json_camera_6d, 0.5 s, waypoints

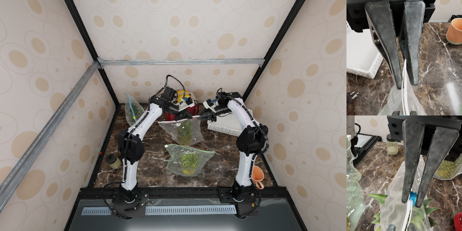R 153 8 775, -93 34 12, -21 -78 59, 11. L 101 6 775, 87 36 35, -5 75 -66, 8. Camera 886, 0 -64 -77
{"right": {"position": [0.153, 0.008, 0.775], "rotation": [-0.290, -0.522, -0.802, -0.209, -0.783, 0.586], "gripper": 0.011}, "left": {"position": [0.101, 0.006, 0.775], "rotation": [0.495, -0.556, -0.668, -0.046, 0.751, -0.659], "gripper": 0.008}}

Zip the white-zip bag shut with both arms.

{"right": {"position": [0.153, 0.008, 0.779], "rotation": [-0.293, -0.518, -0.804, -0.207, -0.786, 0.582], "gripper": 0.005}, "left": {"position": [0.110, 0.000, 0.774], "rotation": [0.502, -0.535, -0.680, -0.033, 0.773, -0.633], "gripper": 0.006}}
